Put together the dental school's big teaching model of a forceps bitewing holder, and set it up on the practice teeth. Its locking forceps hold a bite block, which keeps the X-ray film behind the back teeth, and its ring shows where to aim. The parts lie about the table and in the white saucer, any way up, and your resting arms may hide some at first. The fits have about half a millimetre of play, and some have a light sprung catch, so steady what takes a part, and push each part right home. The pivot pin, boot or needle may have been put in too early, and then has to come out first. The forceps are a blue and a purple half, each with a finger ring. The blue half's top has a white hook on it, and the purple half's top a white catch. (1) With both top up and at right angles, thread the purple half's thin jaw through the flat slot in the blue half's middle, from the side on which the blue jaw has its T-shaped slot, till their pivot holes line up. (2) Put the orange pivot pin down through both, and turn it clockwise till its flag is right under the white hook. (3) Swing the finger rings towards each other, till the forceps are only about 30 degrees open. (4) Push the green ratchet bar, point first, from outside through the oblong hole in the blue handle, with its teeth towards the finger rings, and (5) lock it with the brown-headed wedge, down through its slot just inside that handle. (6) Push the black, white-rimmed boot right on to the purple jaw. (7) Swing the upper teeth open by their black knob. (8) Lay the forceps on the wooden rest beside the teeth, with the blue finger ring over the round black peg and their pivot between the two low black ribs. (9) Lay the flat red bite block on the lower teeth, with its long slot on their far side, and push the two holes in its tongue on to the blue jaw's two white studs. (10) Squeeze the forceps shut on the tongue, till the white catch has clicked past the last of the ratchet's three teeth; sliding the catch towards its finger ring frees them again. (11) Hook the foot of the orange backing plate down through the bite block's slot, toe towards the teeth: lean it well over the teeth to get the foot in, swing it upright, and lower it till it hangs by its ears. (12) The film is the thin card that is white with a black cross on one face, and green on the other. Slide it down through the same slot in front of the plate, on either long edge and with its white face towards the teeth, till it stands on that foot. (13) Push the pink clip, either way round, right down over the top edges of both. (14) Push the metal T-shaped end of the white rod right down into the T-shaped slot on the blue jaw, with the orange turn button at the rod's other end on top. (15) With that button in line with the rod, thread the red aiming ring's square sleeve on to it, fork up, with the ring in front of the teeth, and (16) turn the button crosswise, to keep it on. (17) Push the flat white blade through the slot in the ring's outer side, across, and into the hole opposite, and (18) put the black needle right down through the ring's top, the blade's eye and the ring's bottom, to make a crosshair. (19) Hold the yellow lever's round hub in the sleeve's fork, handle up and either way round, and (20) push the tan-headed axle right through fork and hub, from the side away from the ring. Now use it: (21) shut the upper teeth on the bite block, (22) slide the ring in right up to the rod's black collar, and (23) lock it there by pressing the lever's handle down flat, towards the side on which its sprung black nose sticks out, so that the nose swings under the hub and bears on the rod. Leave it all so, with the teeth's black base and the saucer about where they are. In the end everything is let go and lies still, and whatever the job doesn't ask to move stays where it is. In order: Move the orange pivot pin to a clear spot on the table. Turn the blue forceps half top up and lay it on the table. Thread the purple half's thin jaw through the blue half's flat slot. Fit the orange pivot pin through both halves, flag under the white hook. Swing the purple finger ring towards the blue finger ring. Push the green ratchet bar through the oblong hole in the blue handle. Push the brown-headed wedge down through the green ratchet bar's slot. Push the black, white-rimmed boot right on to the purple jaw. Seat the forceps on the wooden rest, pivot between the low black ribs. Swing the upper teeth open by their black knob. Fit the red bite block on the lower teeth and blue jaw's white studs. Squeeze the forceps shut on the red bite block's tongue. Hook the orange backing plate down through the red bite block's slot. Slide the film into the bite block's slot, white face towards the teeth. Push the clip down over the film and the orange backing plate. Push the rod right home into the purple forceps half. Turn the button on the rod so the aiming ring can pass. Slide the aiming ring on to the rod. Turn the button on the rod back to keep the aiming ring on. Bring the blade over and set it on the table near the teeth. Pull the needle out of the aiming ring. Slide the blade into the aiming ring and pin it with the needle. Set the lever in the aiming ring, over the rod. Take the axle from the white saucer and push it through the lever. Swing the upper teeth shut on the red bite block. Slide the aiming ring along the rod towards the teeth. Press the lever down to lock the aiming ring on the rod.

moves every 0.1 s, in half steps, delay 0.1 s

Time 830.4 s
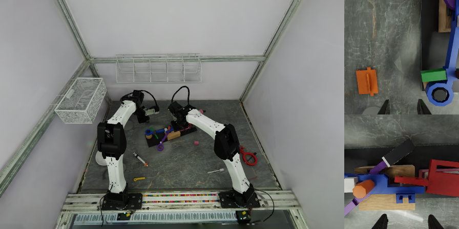C551 R513696379487596524593503536047 L456683392523594524529517406032

R498518506
R497518505
R499522502
R500528500
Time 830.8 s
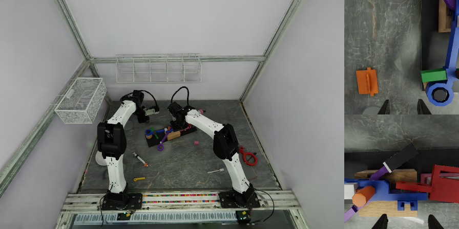C551 R512696380486596525593504536047 L456683392523594524529517406032

R503530499
R503532499
R504532498
R505532496494498498500
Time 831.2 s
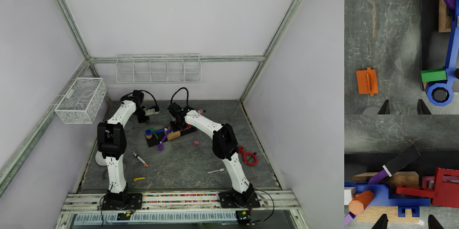C551 R512699381486596526593504536047 L456683392523594524529517406032

R505528496
R505522496
R505518496
R505512496
